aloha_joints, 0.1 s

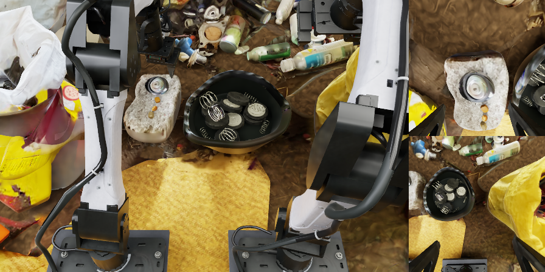R joints -13 77 98 -84 -5 -12, 272 -218 362, 47 -1 -88, 1 -100 1, 92. L joints -6 127 111 -69 1 6, 449 120 130, 9 -2 -100, -21 -98 0, 80. Camera -250 -2 754, 62 0 -79, 0 -100 1
[-0.109, 2.224, 1.930, -1.198, 0.017, 0.099, 0.87, -0.227, 1.347, 1.717, -1.474, -0.093, -0.217, 1.00]

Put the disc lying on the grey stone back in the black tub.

[-0.110, 2.242, 1.961, -1.211, 0.016, 0.099, 0.87, -0.227, 1.347, 1.717, -1.474, -0.093, -0.217, 1.00]
